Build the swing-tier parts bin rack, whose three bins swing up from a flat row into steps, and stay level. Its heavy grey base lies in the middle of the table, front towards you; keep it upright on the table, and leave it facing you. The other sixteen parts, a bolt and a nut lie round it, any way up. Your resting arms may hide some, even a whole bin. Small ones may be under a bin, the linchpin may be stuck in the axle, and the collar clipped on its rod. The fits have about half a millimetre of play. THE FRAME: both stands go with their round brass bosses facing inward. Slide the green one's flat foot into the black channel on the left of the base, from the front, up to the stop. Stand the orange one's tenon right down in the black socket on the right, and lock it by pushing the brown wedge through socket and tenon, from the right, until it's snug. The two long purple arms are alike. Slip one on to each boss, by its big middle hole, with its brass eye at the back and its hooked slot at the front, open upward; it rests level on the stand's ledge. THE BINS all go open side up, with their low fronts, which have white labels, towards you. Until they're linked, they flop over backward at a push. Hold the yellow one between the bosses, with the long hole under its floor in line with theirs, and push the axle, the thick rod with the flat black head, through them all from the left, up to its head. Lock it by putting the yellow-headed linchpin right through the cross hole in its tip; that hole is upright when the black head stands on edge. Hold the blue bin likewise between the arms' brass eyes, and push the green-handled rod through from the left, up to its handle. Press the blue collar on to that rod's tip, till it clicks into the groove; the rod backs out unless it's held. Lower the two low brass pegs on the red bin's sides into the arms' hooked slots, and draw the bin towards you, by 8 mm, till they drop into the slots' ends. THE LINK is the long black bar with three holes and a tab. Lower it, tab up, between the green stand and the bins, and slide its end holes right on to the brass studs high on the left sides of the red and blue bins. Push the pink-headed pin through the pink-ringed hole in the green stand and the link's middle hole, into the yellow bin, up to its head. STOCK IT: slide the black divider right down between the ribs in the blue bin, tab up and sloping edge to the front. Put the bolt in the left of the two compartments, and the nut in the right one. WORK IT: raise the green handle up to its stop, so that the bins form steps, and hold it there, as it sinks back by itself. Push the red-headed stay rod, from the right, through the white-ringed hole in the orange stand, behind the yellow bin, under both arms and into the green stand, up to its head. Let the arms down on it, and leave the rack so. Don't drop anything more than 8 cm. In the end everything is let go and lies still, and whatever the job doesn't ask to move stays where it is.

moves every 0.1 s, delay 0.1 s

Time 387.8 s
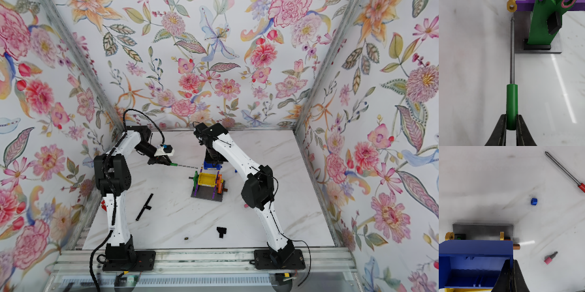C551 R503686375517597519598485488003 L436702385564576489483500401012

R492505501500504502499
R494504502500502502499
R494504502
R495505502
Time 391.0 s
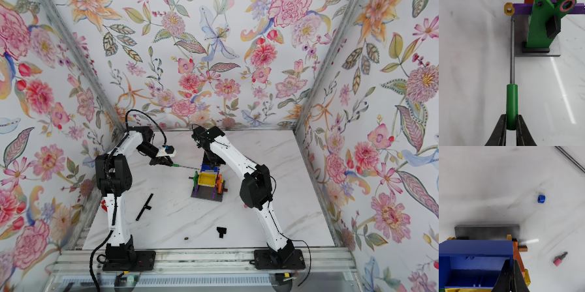C551 R501691375516597518598487484003 L438703384564576488482499402012

R498502501 L502498503
R498495502503500501499 L501498502
R499494502503500501499 L501498502
R500493501 L501498502
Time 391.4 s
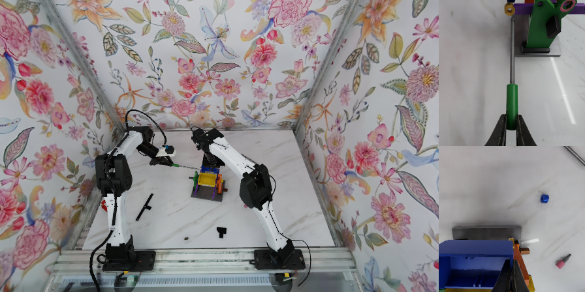C551 R500694375516597517598486485003 L438703384564576488482499402012

R501493501 L501498503
R501494501 L502498503
R501493501 L501498503
R501494501 L501498503
R501493500 L501498503
R501493501 L501498503
R501493500 L501498503
R501493501 L501498503
R501493501 L501499502
R501493501 L501499502
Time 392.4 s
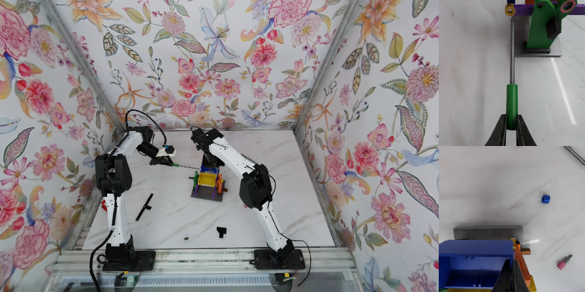C551 R500694375516597518598487485003 L438703384565576488483500402012

R501493501 L501499502
R501494501
R501494501
R501494501
R502494500
R502494500
R502494500
R502493500
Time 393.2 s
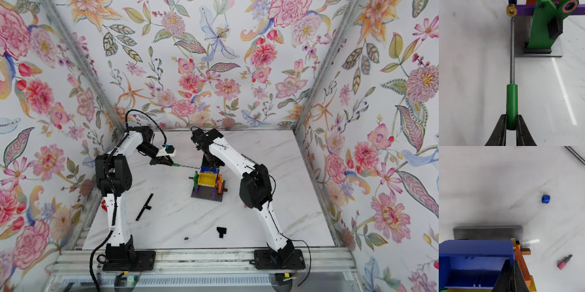C551 R500694375516597518598487485003 L438703384565575489483500401012

R502493500
R502493500
R501493500
R501493501
R501495501
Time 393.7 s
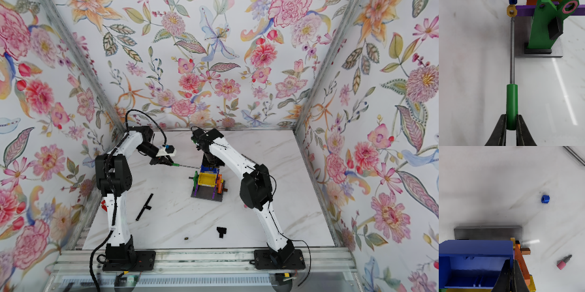C551 R500693375516597518598487484003 L438703385565575489483501401012

R501498501
R501498501
R501498501
R501498501
R501498501
R501498501
R501498501
R501498501
R501498501
R500501501
R500504501
R500506500
R500504500
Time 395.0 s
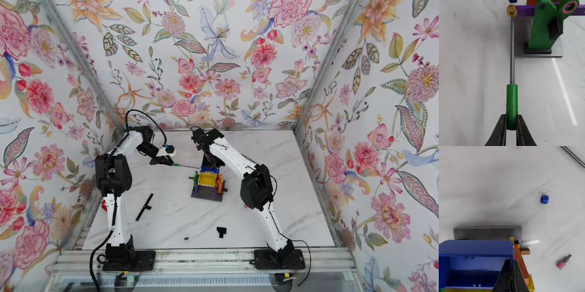C551 R500693375516597519598487484003 L438703385565575489483501401012

hold
R499499501
hold
hold
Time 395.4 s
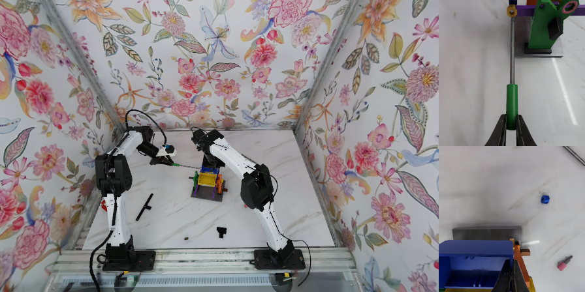C551 R500694375516597519598487484003 L438703385565575489483501401012

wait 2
R499500501 L504500500500499499490
R498500501 L507500499
R496500501 L507500499
R495500502 L505501499
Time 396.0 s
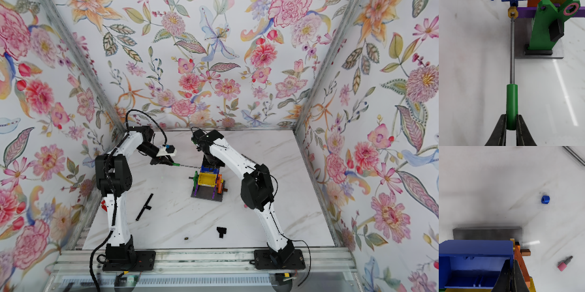C551 R500694375516597519598487484003 L439702385565575490483501401012

R497502504501501503499 L502502500
R501505504501501504499 L500502499
R503508503500501506499 L499502499
R501506503501500508499 L499502499
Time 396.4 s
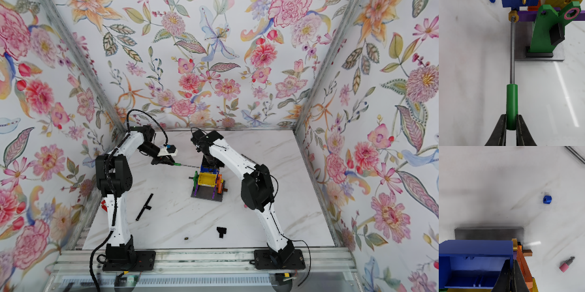C551 R500695374515597520598488484003 L440702385565575490484502401012

R499503505501500510499 L499502499
R499504506501500510499 L499502499
R499505506501499508499 L499502499
R498507505500499507499 L499502499
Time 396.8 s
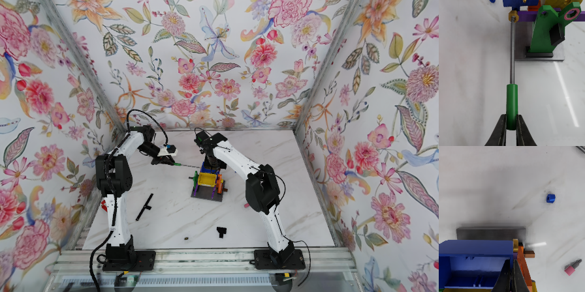C551 R500697374509597521598495483003 L440702385565575490484502401012

R498507504500499505499 L499502499
R498506504500499505499 L499502499
R498503504500499504499 L500502499
R498501504499499504499
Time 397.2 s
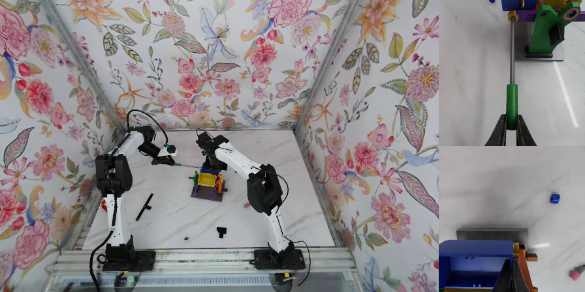C551 R500699374507597522598497483003 L440702384565575490484501401012

R499500504499499503499
R499500503499499503499
R499500503499499502499
R499500503499498502499
R499500503499498502499
R499500503499499502499
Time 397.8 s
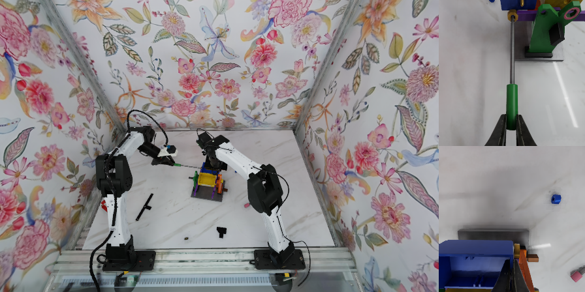C551 R500699374506597522598498483003 L440703384565575490484501401012

R499500503
R499500503
R499500503
R499500503
R499500503
R499500502
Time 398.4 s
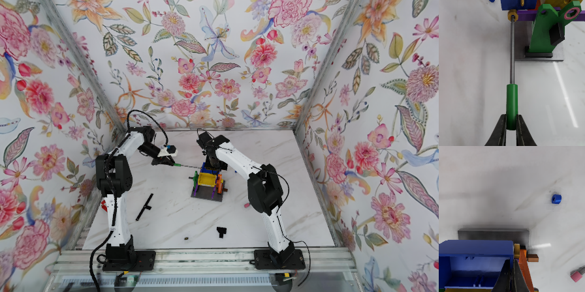C551 R500699374505597522599498483003 L440703384565575490484501401012

R498500502
R498501501
R498501501
hold
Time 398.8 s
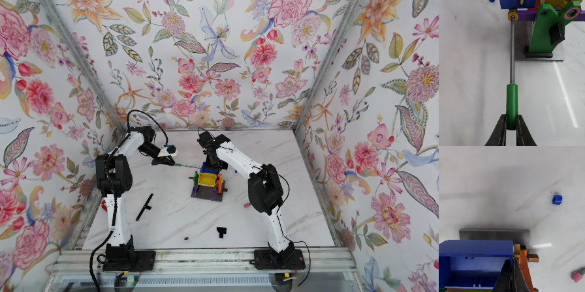C551 R500698375504598522599500483003 L440703384565575490484501401012

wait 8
R500502500
hold
hold
R500502500
R500503500
R500503499
R501503499
R501503499
R501503499
R501503499
R501503499
R501503499
R501503499
R501503499
R501503499
R501503499
R499503498
R498503498499499499499
R498503498
R498502498
R499500498
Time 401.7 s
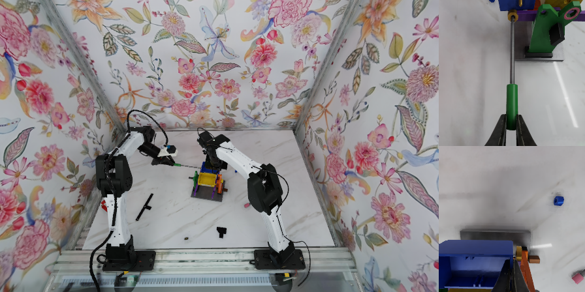C551 R500699375504598522599500484003 L440703384565575490484501401012

R499499498
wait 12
L501500500
L502501499
L503500499
L504500500
L505500501
L506500500
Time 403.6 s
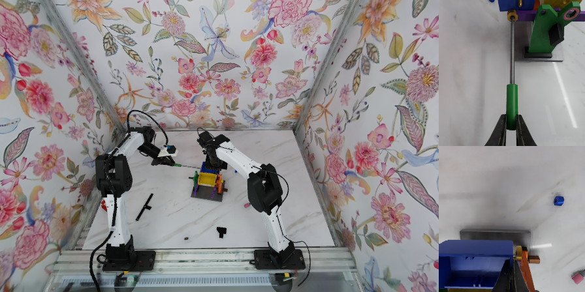C551 R500699375504598522599500484003 L441703384566575490484500401012

L506500500
L506500500
L506501500
L506501500
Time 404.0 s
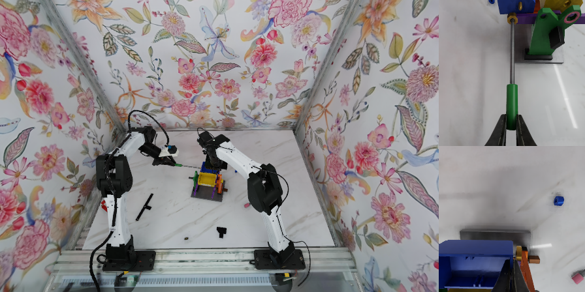C551 R500699375504598522599500484003 L442703384566575490484500401012

L507500500
L509500500
L510500499
L511500499
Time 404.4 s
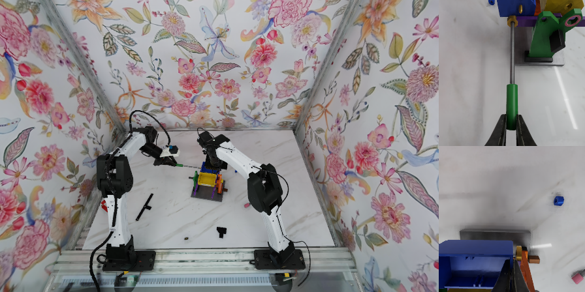C551 R500699375504598521599500484003 L443703384566575490484500401012

L511500499
L511500500
L510500500
L511500500
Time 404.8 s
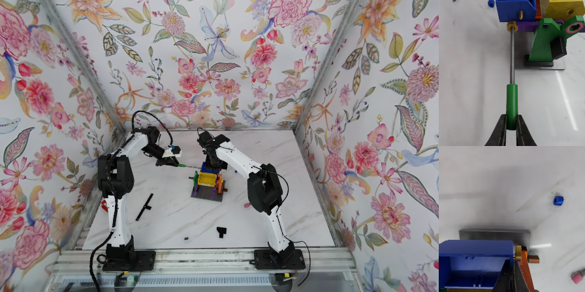C551 R500699375504598521599500484003 L446703383566575490484500401012

L508500500
L505500500
L503500501
L502500501
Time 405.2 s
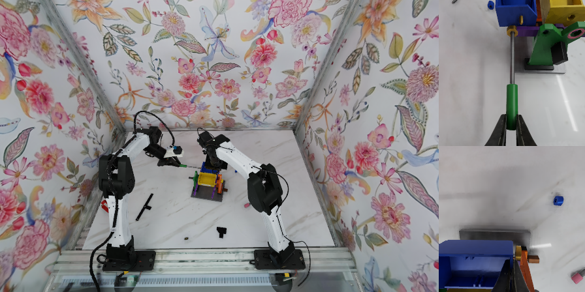C551 R500699375504598521599499484003 L448703383566575490484500401012

L502500501
L502500501
L502500501
L502500501
L502500501
L502500501
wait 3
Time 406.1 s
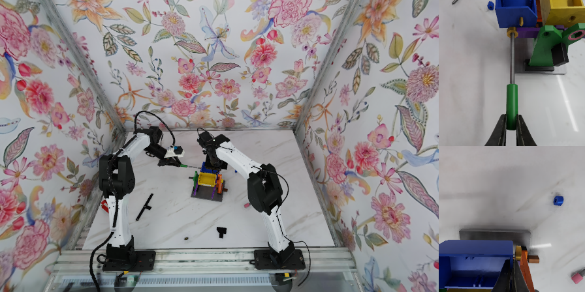C551 R500699375504598521599499484003 L449703383566575490484500401012

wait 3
R501500500500500500514
R500500500500500500513
R500500500500500500510
hold
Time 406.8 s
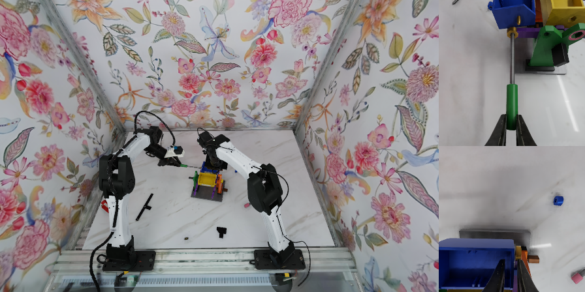C551 R500699375504598521599499484015 L449703383566575490484501401012

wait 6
L502500500
L505500500
L508500499
L509500499
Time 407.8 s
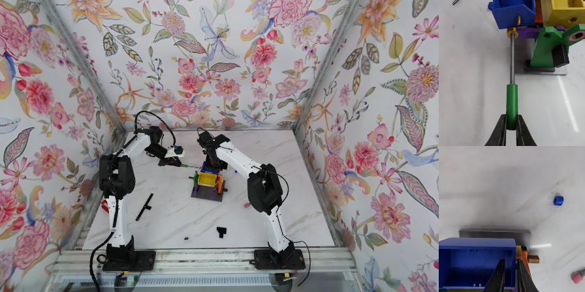C551 R500699375504598521599499484015 L449703383566575490484501401012

L509500499
L509501499500500499490
L509501499
L509501499
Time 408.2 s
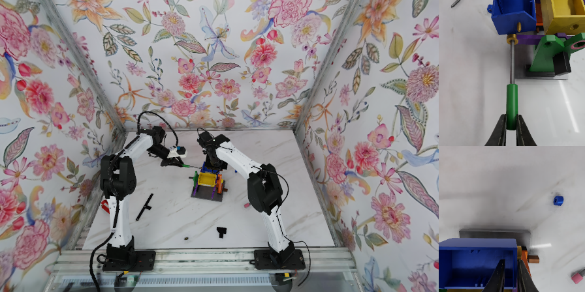C551 R500699375504598521599499484015 L452703383565575490484501401012

L510501499
L511501499
L511500499
L510500500500501499490
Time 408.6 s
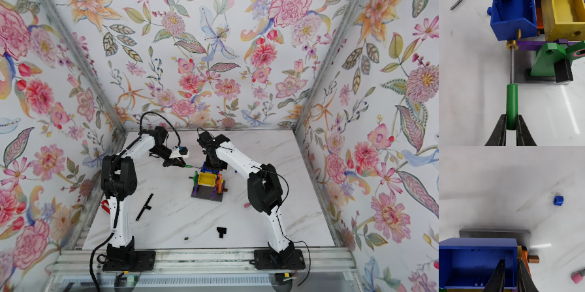C551 R500699375504598521599499484015 L455703382566575490484501401012

L510501500
L510501500
L510500500
L510501500
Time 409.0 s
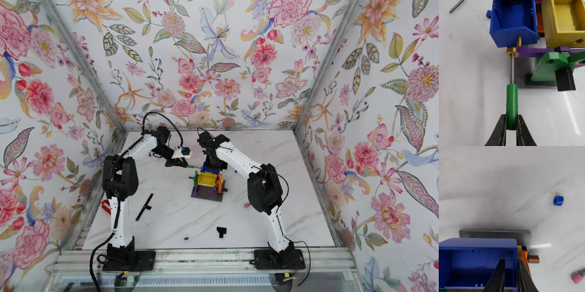C551 R500699375504598521599499484015 L458703382565575490483501401012

L510501500
L510501500
L508501500
L504501500
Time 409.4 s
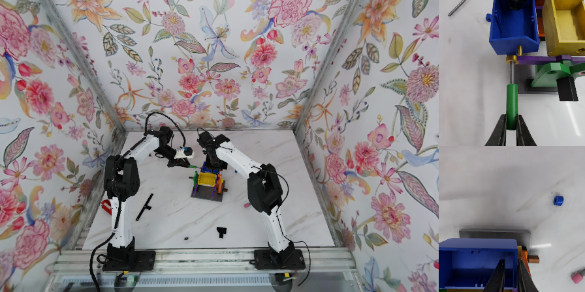C551 R500699375504598521599499484015 L460703382565575489483501402012

hold
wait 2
L499501501500500498490
L497501502499499498490
L497501501
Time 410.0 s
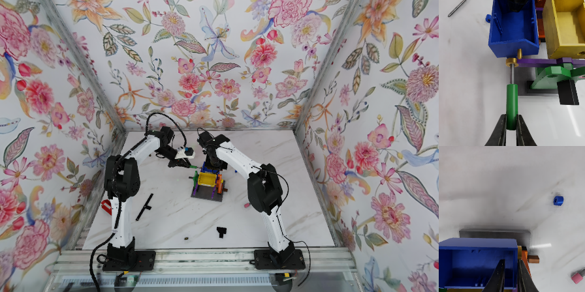C551 R500699375504598521599499484015 L461703382566575489483501402012

L499500500
hold
hold
hold
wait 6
